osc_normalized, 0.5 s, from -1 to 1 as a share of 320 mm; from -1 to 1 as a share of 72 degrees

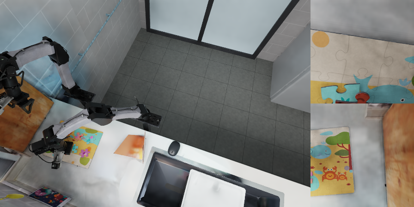R 275 -295 500, 47 1 -88, -1 -100 -2, 92. L 372 -96 254, 10 -10 -99, 24 -96 12, 44. Camera 392 458 1323, -41 -15 -90, -34 94 0

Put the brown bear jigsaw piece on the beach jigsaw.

[0.000, 0.000, 0.000, 0.000, 0.000, 0.000, -1.00, -0.204, -0.210, -0.006, -0.011, -0.001, -0.149, 0.14]
